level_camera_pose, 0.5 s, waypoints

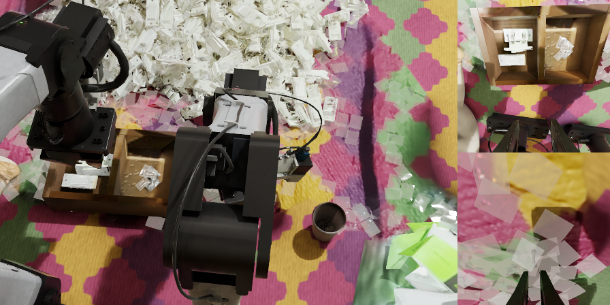R 14 855 376, -1 100 -4, 23 -4 -97, 14. L -199 707 365, 0 100 -2, 100 0 -9, 34. Camera 870, 0 88 47, 100 0 0
R504714344499600496523496403014 L450677341500600498600500491034

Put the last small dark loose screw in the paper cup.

R507714345499600495523496403014 L450677341500600498600500492035
